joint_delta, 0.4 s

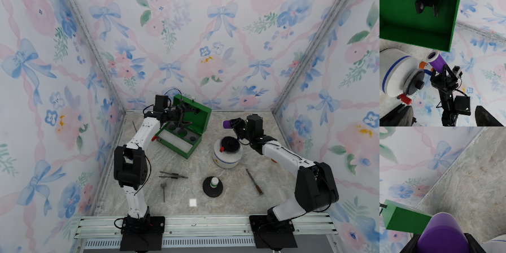R joints 15 92 62 2 -3 61, 464 -165 204, 83 29 -49, -25 -58 -78, 50. L joints -12 111 97 -25 56 -75, 461 71 274, 26 -90 -34, 40 -22 89, 73. Camera -94 95 902, 61 -2 -79, -1 -100 1

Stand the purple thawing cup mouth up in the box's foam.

R650542459818546806489 L498502508493503502501
